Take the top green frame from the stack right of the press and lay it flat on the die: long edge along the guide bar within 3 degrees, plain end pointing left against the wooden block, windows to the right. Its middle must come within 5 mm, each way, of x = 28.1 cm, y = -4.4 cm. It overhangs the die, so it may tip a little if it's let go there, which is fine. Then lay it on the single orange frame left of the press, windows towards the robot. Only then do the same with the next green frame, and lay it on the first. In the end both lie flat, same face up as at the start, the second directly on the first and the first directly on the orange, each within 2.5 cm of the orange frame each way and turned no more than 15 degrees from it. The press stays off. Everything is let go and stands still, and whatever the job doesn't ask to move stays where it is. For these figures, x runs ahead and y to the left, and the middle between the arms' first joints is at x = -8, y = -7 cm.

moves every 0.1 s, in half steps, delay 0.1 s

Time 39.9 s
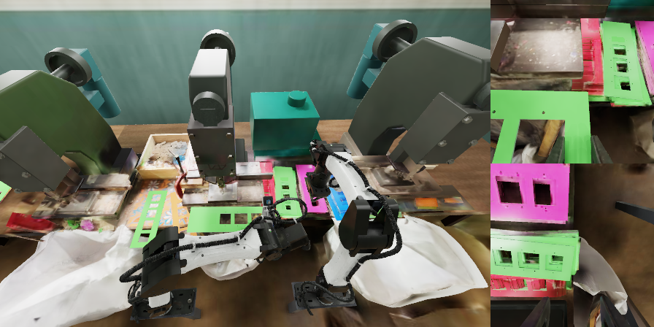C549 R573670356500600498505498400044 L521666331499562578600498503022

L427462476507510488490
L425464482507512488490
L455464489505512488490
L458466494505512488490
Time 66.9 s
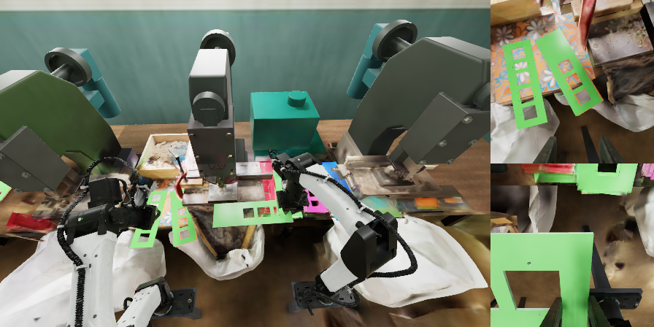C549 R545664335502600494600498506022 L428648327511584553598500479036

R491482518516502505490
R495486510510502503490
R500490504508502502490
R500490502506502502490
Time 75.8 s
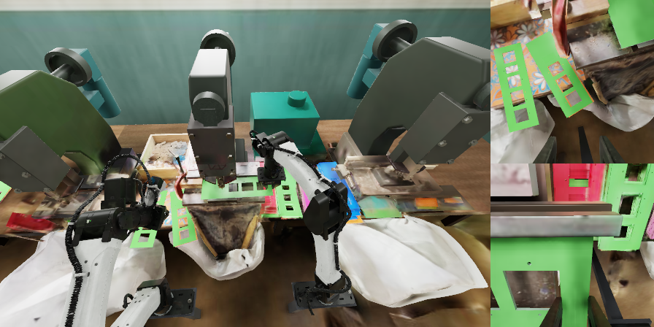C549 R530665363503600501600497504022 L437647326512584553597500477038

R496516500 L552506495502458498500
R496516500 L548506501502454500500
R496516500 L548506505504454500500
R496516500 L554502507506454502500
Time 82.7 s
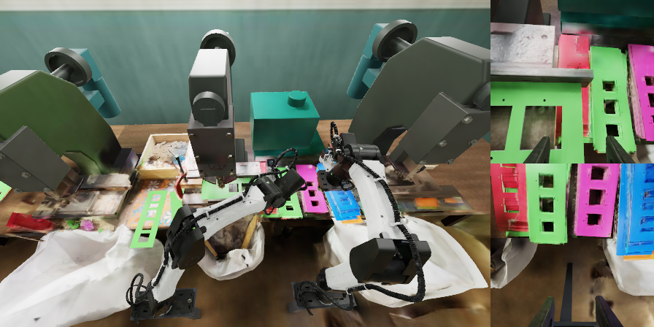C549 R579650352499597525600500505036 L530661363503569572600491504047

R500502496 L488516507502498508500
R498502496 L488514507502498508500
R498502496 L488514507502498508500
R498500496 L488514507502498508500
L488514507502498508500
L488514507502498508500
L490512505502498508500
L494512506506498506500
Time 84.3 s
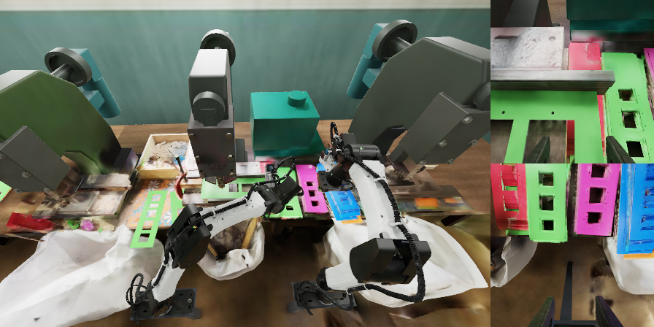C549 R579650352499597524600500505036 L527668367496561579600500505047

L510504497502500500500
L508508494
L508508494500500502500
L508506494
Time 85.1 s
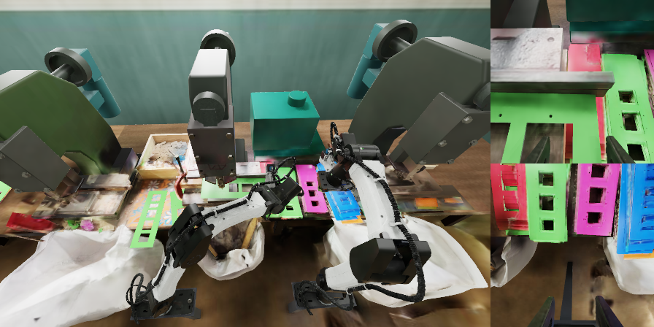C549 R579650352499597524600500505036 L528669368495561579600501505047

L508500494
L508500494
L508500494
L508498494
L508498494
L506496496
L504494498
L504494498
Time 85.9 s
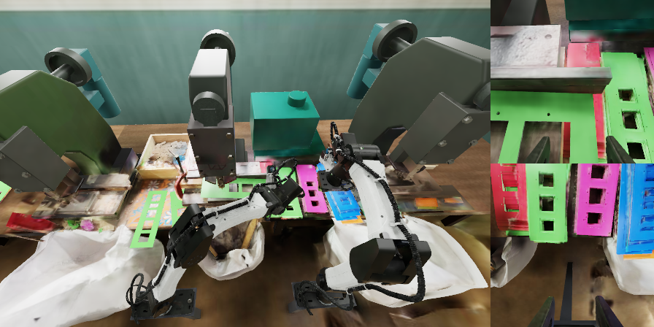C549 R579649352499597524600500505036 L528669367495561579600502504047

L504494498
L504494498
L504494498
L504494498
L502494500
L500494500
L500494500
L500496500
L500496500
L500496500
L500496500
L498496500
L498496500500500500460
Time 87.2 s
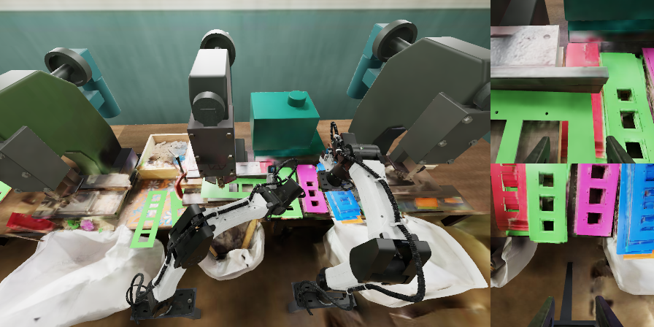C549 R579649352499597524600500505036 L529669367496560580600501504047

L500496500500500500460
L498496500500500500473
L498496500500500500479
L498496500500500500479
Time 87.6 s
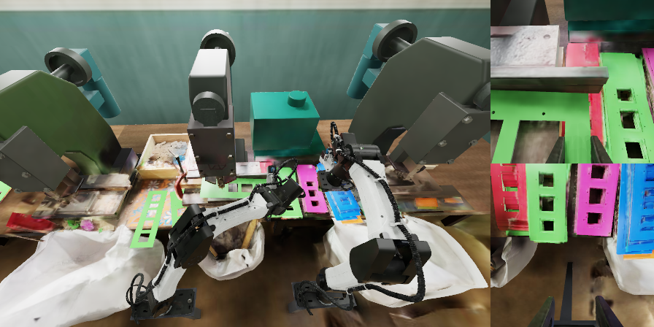C549 R579649352499597524600500505036 L529669367496560580600501504022

L498496500500500500479
hold
L500496500
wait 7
L498496500
L498492500
L500484500500500500490
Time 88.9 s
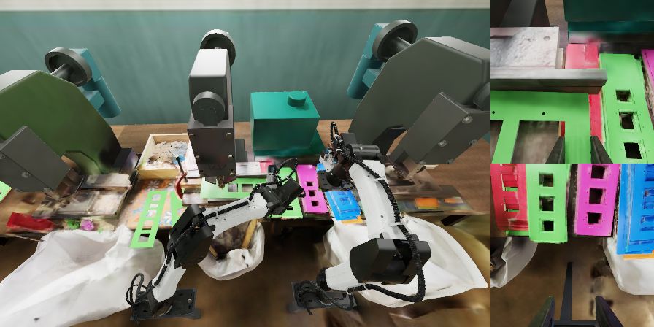C549 R579649352499597524600500505036 L529668367496560580600500505022

L502478500502498500490
L502476494502498498490
L503476486502496498490
L502484466500498498490
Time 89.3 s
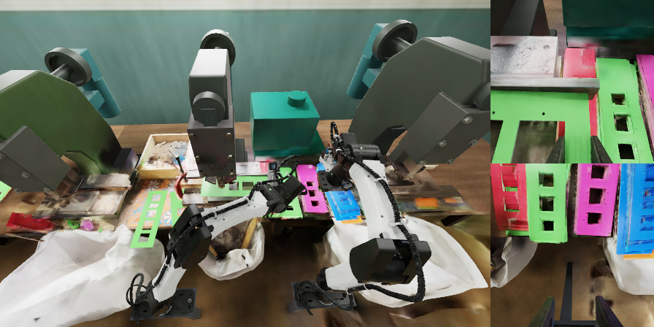C549 R579649352499597524600500505036 L530665367497560580600498505022

L501484452500498496490
L498486432500498494490
L491484415500496494490
L482480429500496494490
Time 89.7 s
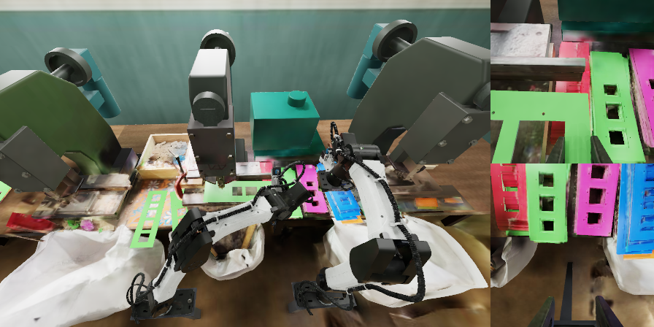C549 R579649352499597524600500505036 L534665359499561579600497504022

L476472429502494494490
L470470426502494494490
L464474424502494496490
L453478417
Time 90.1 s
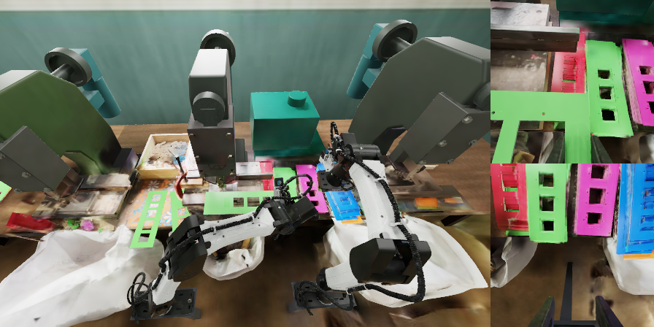C549 R579649352499597524600500505036 L535665347501561579600493504022

L441478417
L434480428502496500490
L419478445504498498490
L404480457504500500490
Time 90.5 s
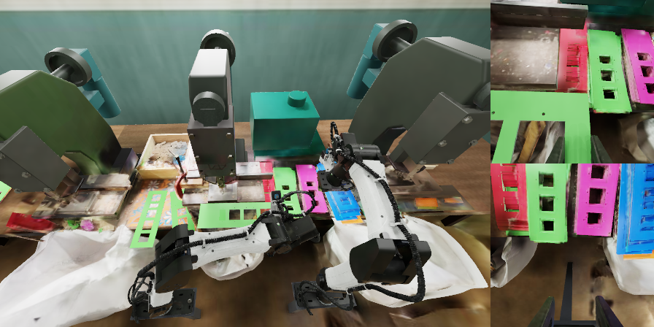C549 R579649352499597524600500505036 L530664334503562579600492503022

L402484464504502500490
L405480475504504496490
L409482481506506494490
L407486485506510496490
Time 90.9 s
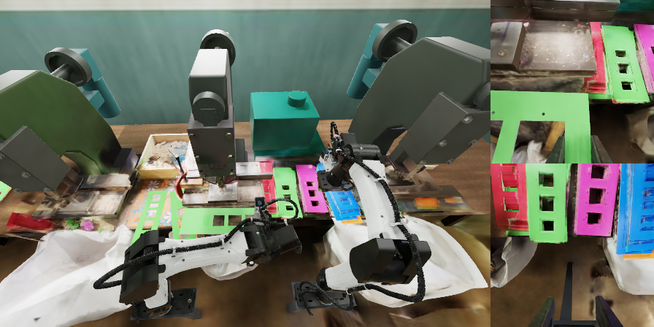C549 R579649352499597524600500505036 L516663328503562578600494502022

L434488492504508498490
L436490496504510498490
L430498502502512498490
L408504501500514500490
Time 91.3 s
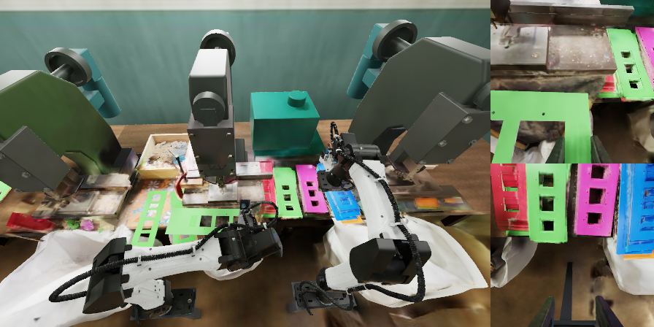C549 R579649352499597524600500505036 L505661326506560579600492498022

L432496500500512498490
L438494498500514498490
L434504496500516500490
L414512495498516502490
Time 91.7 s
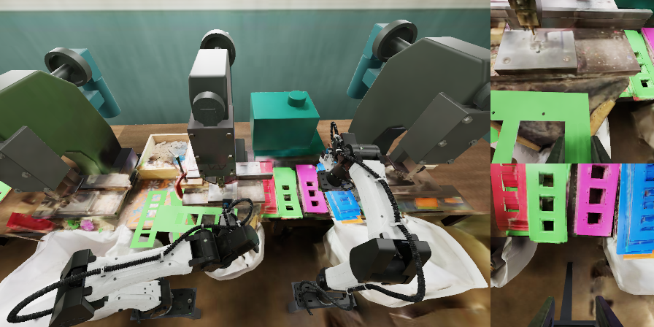C549 R579649352499597524600500505036 L492660326510560579599492494022

L438506494500514500490
L444504495500520498490
L440512493500524500490
L420514493500526502490
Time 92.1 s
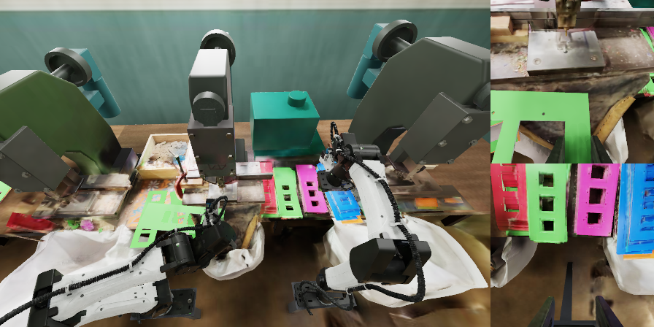C549 R579649352499597524600500505036 L480660326513560579599492490022

L450506493500524500490
L458508492500532502490
L453518489498540504490
L437524488498542504490
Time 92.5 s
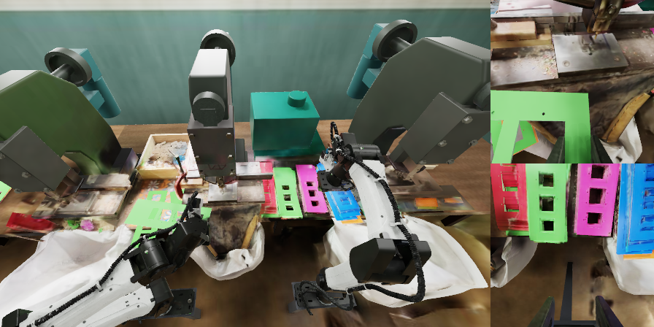C549 R579649352499597524600500505036 L468659326518560578598490485022

L437512482502550502490
L453514477500562502490
L467520474498570504490
L480518471500580500490
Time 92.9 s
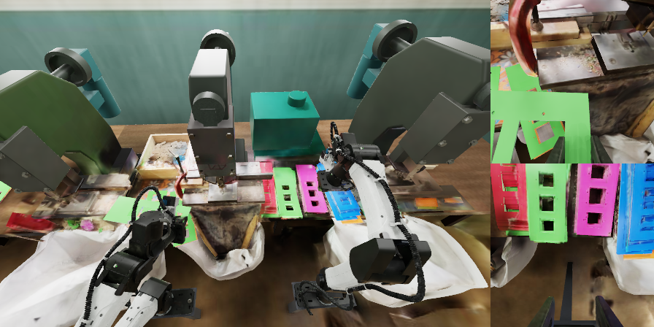C549 R579649352499597524600500505036 L447659327519561577598491482022

L489504473506588496490
L497486480515586491490
L497474486527588489490
L491474487533590492490
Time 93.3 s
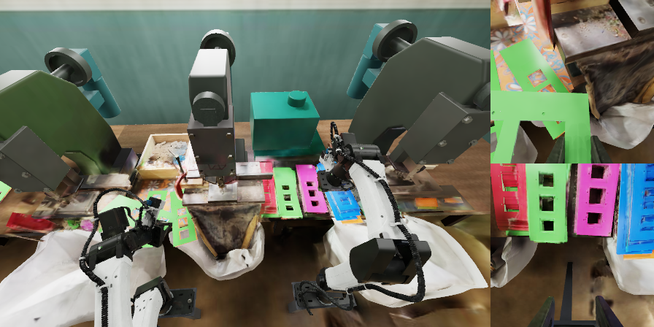C549 R579649352499597524600500505036 L435665325535570562592486463022

L486480491533586492490
L482488493533582492490
L488494493533578490490
L492494492531572488490
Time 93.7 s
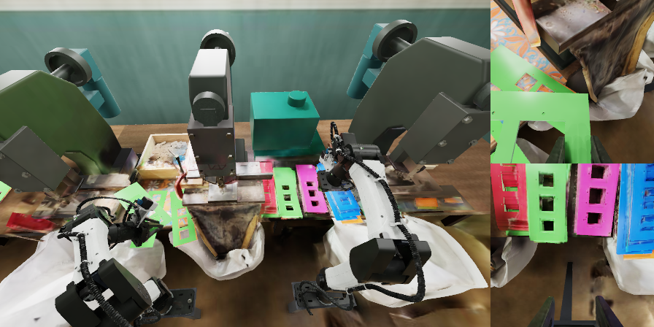C549 R579649352499597524600500505036 L427669325557569545572484432022

L500506494527550489490
L504520494521530489490
L518540493515518489490
L526558497511512487490
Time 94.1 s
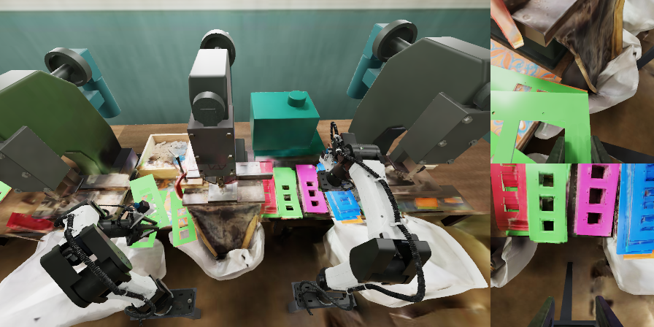C549 R579649352499597524600500505036 L423673326568566533552489415022

L530560500509508488490
L534566504511510491490
L540568508513512491490
L544574508511514491490
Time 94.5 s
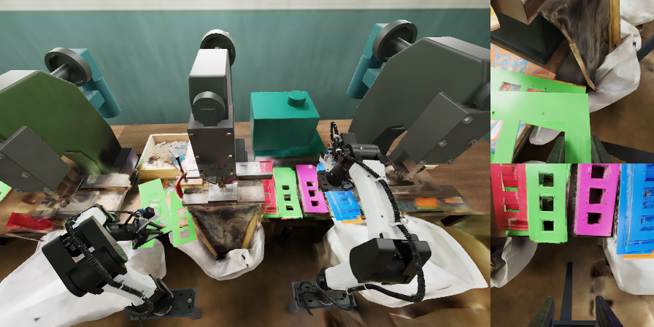C549 R579649352499597524600500505036 L425684325571565528546488412022

L548578509511514491490
L550570509513516491490
L548558507513514491490
L546546507511508491490
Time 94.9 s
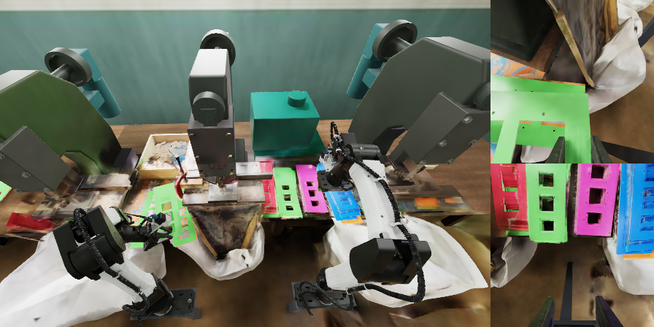C549 R579649352499597524600500505036 L430697326574565521536488407022

L544536504511504491490
L542528500509500488490
L540520498507496486490
L536514498505494484490
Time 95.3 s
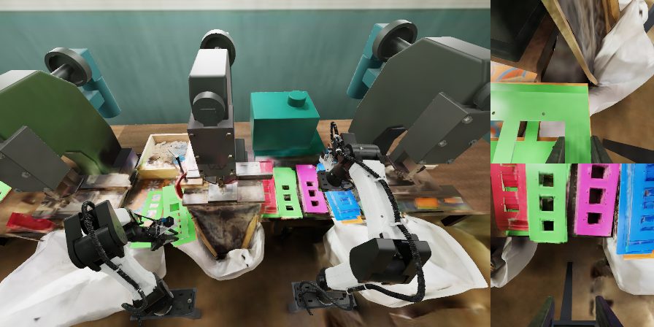C549 R579649352499597524600500505036 L433705328573566518530493405022

L534508498503494482490
L536504496503494482490
L536502494503494480490
L537496492503494480490
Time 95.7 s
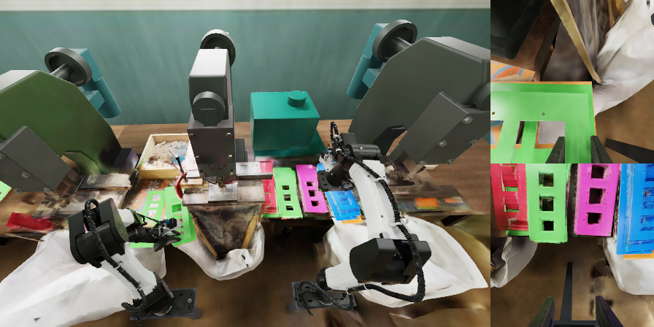C549 R579649352499597524600500505036 L434709328572567518529494405022

L533496492501492480490
L533494492501492480490
L533492490501492478490
L533492490501494478490
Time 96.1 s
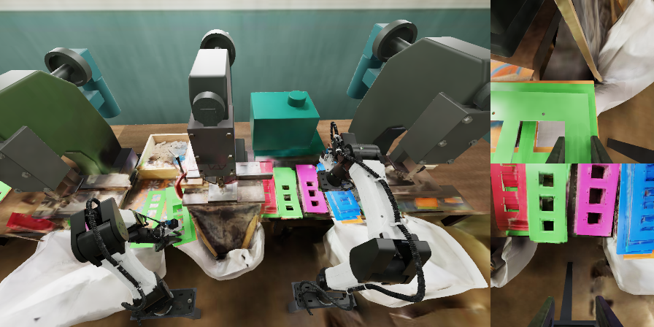C549 R579649352499597524600500505036 L435711329571568519530495405022

L533488488501494478490
L533486488501494478490
L533482490501494478490
L533482488501494478490
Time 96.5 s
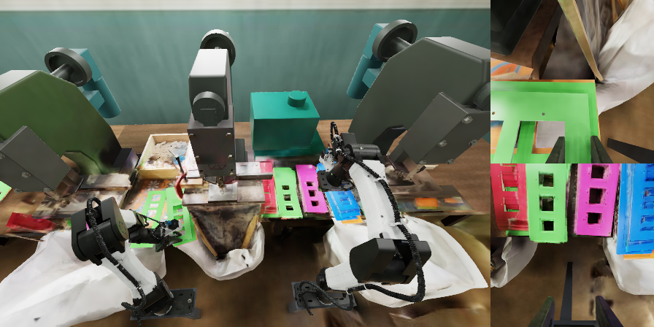C549 R579649352499597524600500505036 L435711329571568519530495405022

L533482488501494478490
L533482488501494478490
L533482488501494478490
L533482488501494478490
L529482492501494480490
L520484499503494484490
L512486503503496488490
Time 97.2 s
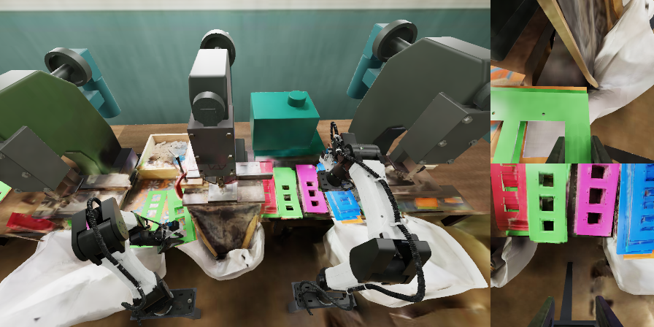C549 R579649352499597524600500505036 L437711327574564519531493405022

L510488503503496490490
L510490503502498492490
L508490502502498492490
L508490500502498492490
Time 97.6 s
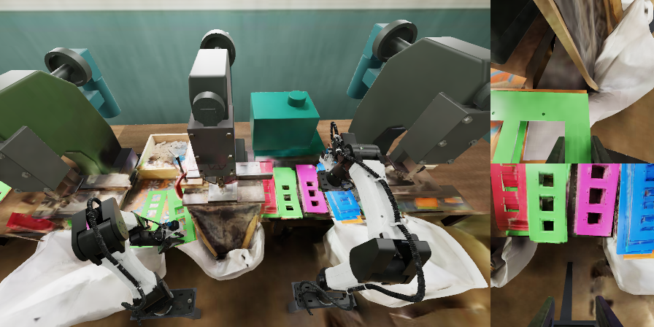C549 R579649352499597524600500505036 L438710327575563520531493405022

L508490500502498492490
L508490500502498492490
L508490500502498492490
L508490500502498494490
L508492500500498494490
L506494498
L504494500
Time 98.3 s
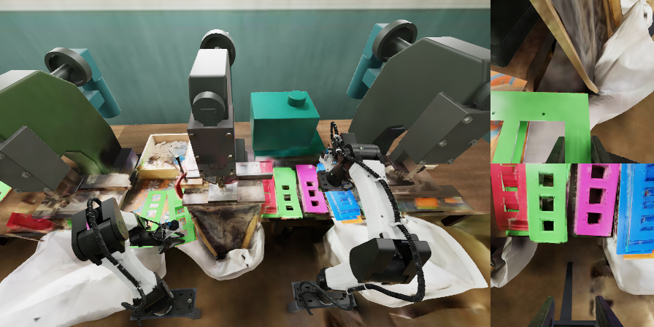C549 R579649352499597524600500505036 L438710327576561521532493405022

L504496500
L504496498
L504496498
L504502500
L504508500498500496490
L504510500
L502512502
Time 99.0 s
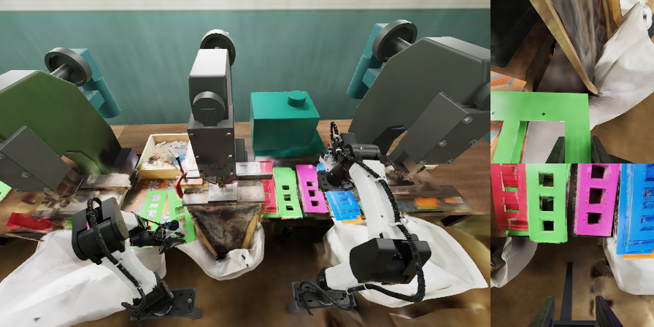C549 R579649352499597524600500505036 L439710327577561520532491406022

L500514508502500498490
L499512510
L497512510
L498512508
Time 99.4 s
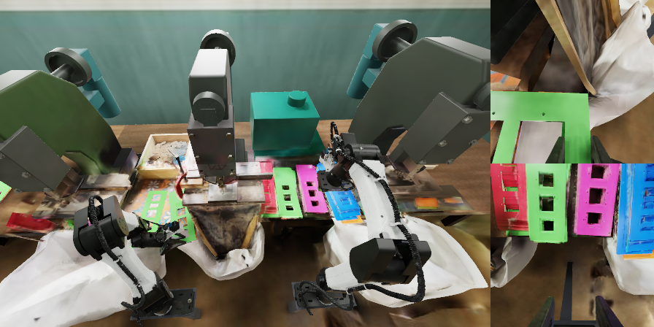C549 R579649352499597524600500505036 L439712327578559520531490406022

L498514508
L498516506
L498516504
L500500500500500500490
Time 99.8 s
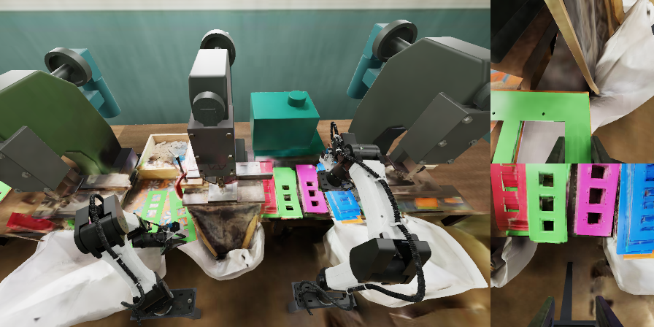C549 R579649352499597524600500505036 L439714328578559521531492405022

L500500500500500500490
hold
hold
L500502500500500500508
hold
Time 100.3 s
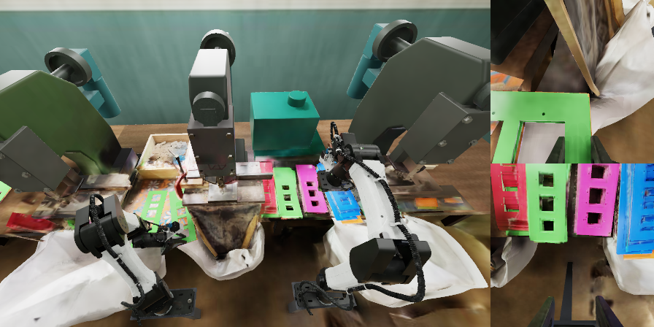C549 R579649352499597524600500505036 L439714328579558521532492405022

hold
hold
hold
L500500500500500500514
L500500500500500500514
